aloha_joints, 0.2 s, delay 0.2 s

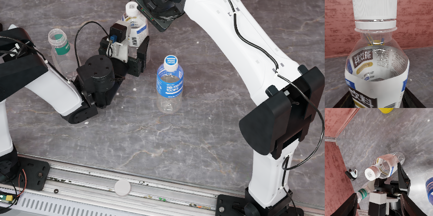R joints 45 107 118 -67 2 72, 331 21 277, 43 37 -82, -34 -78 -53, 58. L joints -46 107 30 76 -36 -1, 358 61 134, 98 -20 -3, -20 -98 -1, 62. Camera -171 -105 847, 44 8 -90, 18 -98 1
[-0.810, 1.871, 0.522, 1.323, -0.629, -0.025, 0.68, 0.781, 1.870, 2.063, -1.163, 0.033, 1.261, 0.64]

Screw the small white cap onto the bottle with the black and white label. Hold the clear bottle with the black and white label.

[-0.812, 1.896, 0.503, 1.309, -0.659, -0.056, 0.49, 0.782, 1.885, 2.071, -1.114, 0.037, 1.204, 0.65]
